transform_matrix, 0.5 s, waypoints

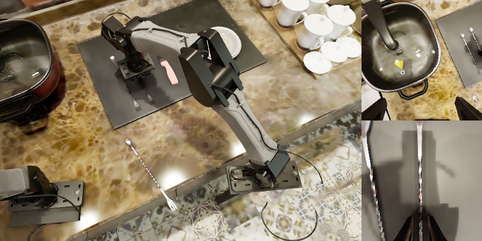R 379 48 20, 19 7 -98, 37 -93 1, 22. L 277 355 315, 46 1 -89, -2 -100 -2, 92. Camera -107 -54 713, 40 -4 -91, -9 -100 0
right matrix: 0.909 0.372 0.191 0.379 0.365 -0.928 0.070 0.048 0.203 0.006 -0.979 0.020; gripper: 0.022
left matrix: 0.890 -0.015 0.456 0.277 -0.022 -1.000 0.009 0.355 0.456 -0.018 -0.890 0.315; gripper: 0.092

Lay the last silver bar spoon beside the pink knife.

right matrix: 0.900 0.399 0.178 0.309 0.393 -0.917 0.070 0.040 0.191 0.007 -0.982 0.087
left matrix: 0.890 -0.016 0.456 0.277 -0.022 -1.000 0.008 0.355 0.456 -0.017 -0.890 0.315
